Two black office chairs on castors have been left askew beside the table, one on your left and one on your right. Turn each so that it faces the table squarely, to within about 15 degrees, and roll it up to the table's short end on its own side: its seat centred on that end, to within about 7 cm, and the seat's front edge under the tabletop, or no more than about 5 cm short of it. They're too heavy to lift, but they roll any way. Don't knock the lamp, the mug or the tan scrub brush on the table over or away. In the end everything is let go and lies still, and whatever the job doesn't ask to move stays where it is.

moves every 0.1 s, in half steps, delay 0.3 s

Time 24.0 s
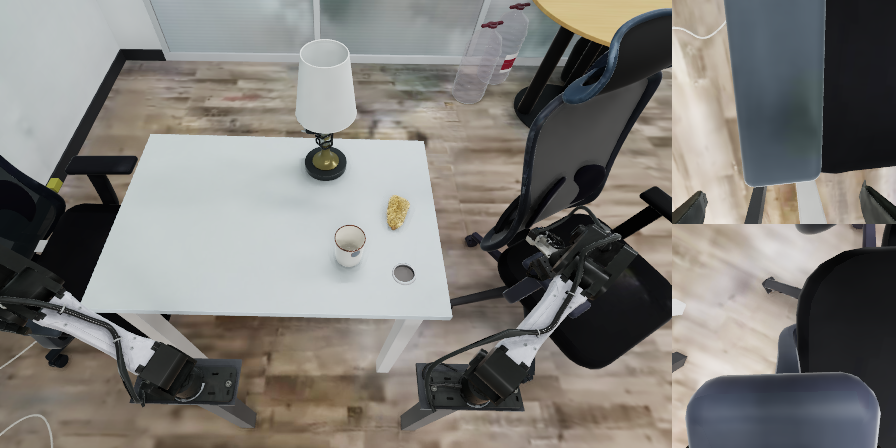C556 R663763387489597522588499547067 L310745342480598502516501599091

R548504452494532502490
R542506456492546502490
R536506457488564503490
R525508462487580505490
R519510468484594508490
R508510475480608511490
R499512480476622512490
R491512482477626514490
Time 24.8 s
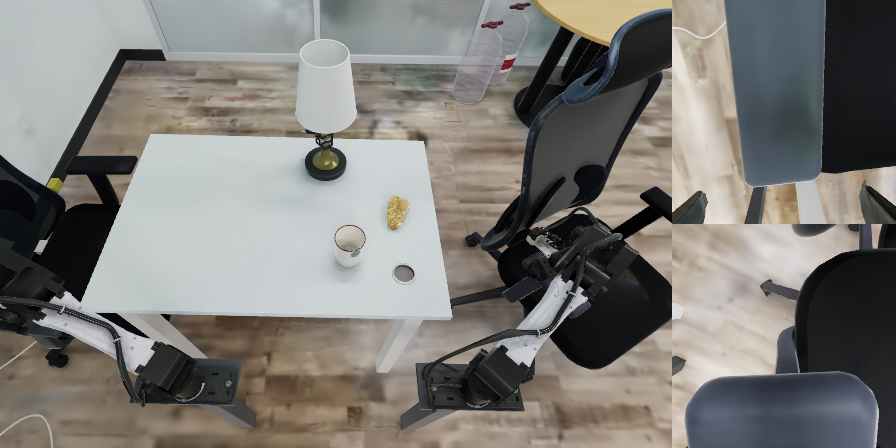C556 R662763387490596525589498545067 L310745342480598502516501599091

R485512481475630515490
R478512485477626514490
R473512491478622512490
R465512495480622511490
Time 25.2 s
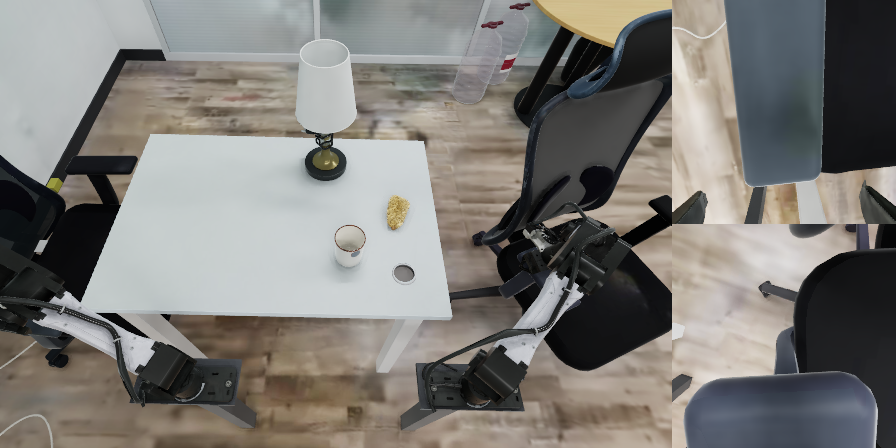C556 R659763393494596526594497533067 L310745342480598502516501599091

R460510498480620511490
R457512501480620511490
R453512502482618511490
R453512502484616510490
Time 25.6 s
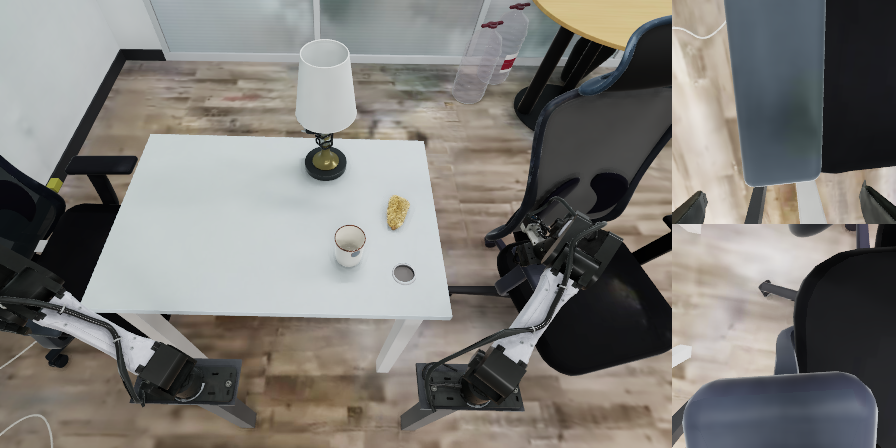C556 R656763397499596526599497516067 L310745342480598502516501599091

R452512500486614510490
R456512499486610510490
R460512498488606509490
R467512498490604509490
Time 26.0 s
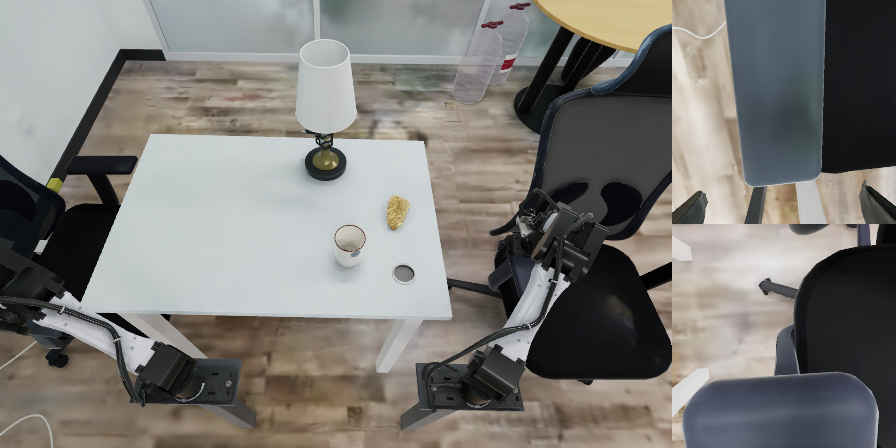C556 R650763403505597525600497493067 L310745342480598502516501599091

R473512499492600508490
R477512500494596508490
R483510505496594507490
R484510508497592505490
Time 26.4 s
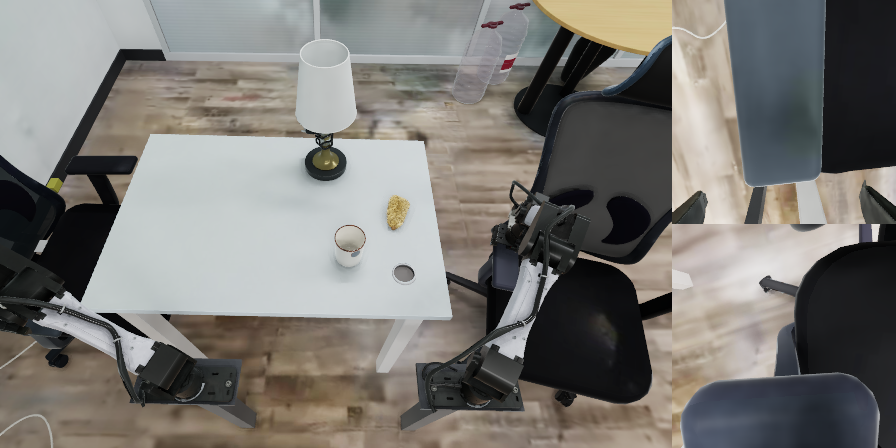C556 R641764409509597521595498469067 L310745342480598502516501599091

R483510513499590504490
R481510513499590504490
R479510516501588504490
R478510518501586504490
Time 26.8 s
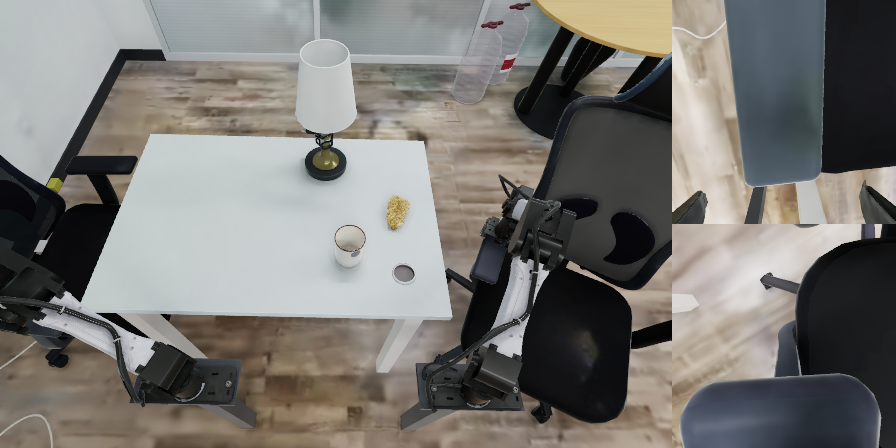C556 R635764413513598518586498449067 L310745342480598502516501599091

R476510519503584503490
R472508526505570503490
R467504531506554500490
R467504533506544500490
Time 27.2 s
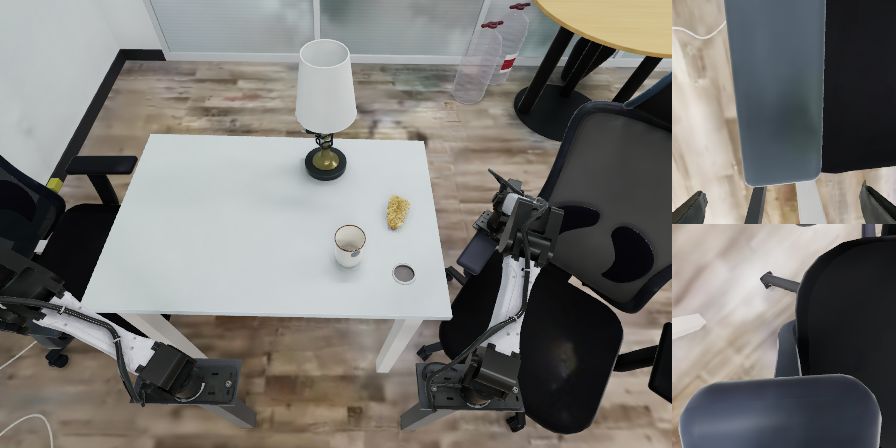C556 R631764418515598515574498433067 L310745342480598502516501599091

R467502533506536498490
R472502528506532498490
R475502523504530499490
R479504516504532501490
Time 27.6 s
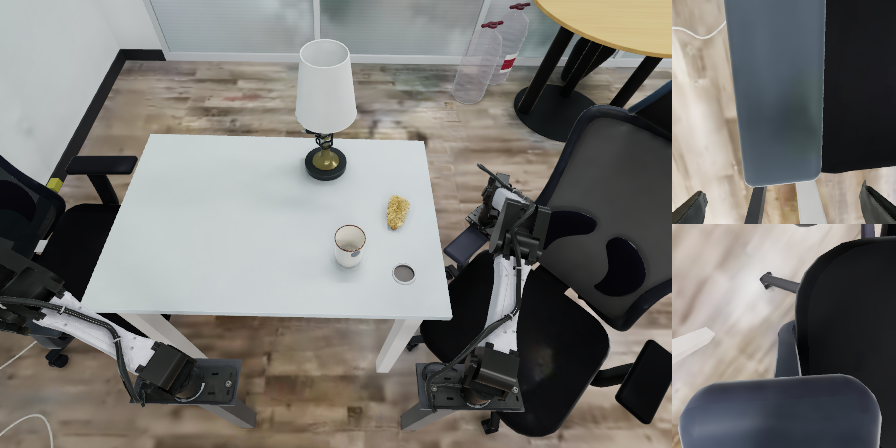C556 R627764422518598512563498422067 L310745342480598502516501599091

R482504511504536501490
R482502511502518499490
R482500517501500496490
R483500515501498498526
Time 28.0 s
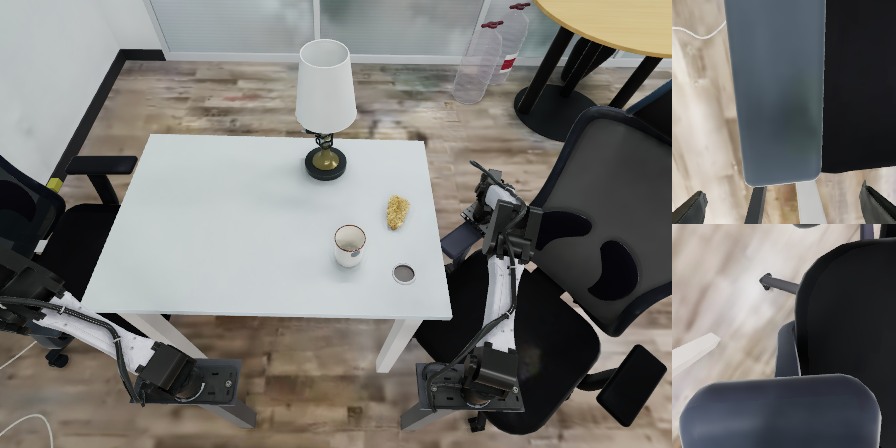C556 R624764425519597511558498419067 L310745342480598502516501599091

R485500512501500498526
R484500510501500498521
R490494511
R497488511
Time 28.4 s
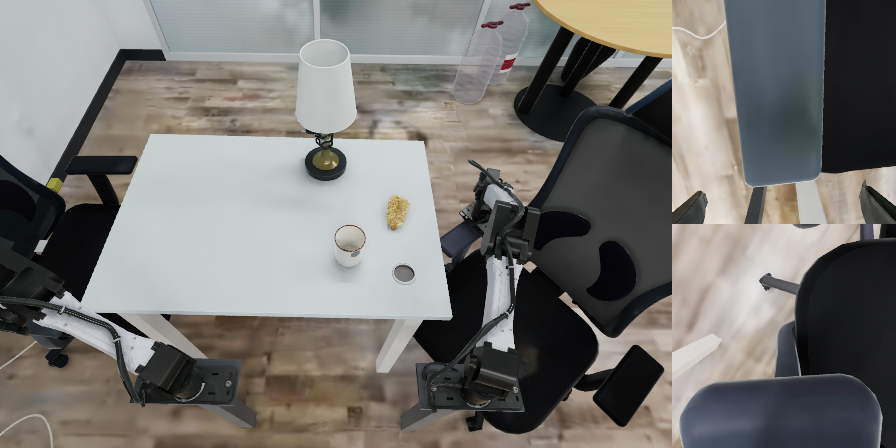C556 R623764425519598511557497418080 L310745342480598502516501599091

R499490511
R491452504
R483414498
R477370492
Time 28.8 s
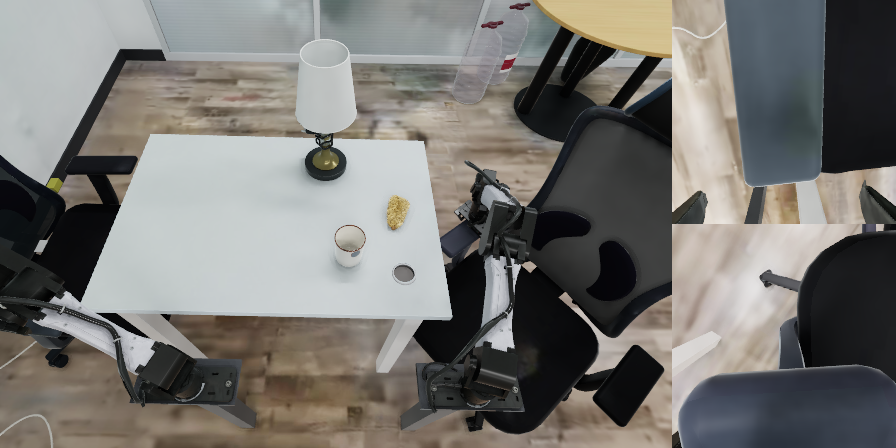C556 R621765425519598510557497418091 L310745342480598502516501599091

R478324495507500496500
R490348509511500495500
R499400511511500495500
R501458498
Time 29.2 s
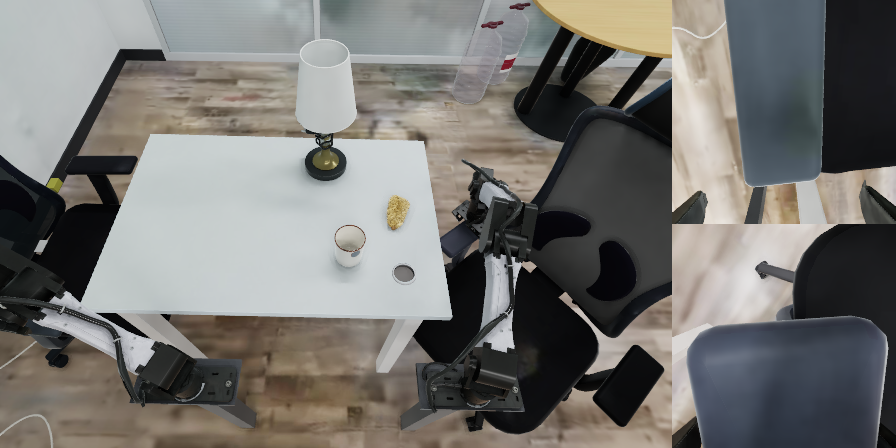C556 R618759422519598507558495419091 L310745342480598502516501599091

R500488484
R501484487
R502482491
R503476497
